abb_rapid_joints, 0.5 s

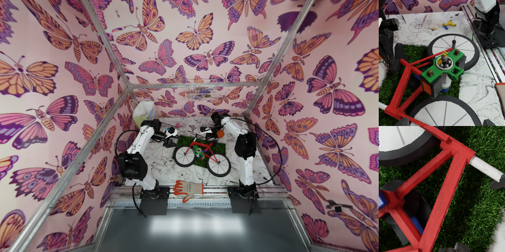R joints 20 125 113 -77 -32 -77, 372 -83 132, -17 52 -84, 98 14 -11, 9. L joints -5 94 86 -90 65 98, 257 134 272, -12 -91 -41, -99 13 0, 59. Camera -116 49 883, 64 1 -77, 0 -100 -2
T_ROB_R: MoveAbsJ [20.0,125.2,112.7,-77.3,-32.0,-77.0], vmax, fine, tool0;
T_ROB_R: g_MoveTo 8.8;
T_ROB_L: MoveAbsJ [-4.7,94.4,85.8,-89.7,64.9,98.1], vmax, fine, tool0;
T_ROB_L: g_MoveTo 59.0;

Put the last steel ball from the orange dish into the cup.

T_ROB_R: MoveAbsJ [25.6,115.8,108.8,-85.2,-41.7,-89.3], vmax, fine, tool0;
T_ROB_R: g_MoveTo 4.9;
T_ROB_L: g_MoveTo 59.4;
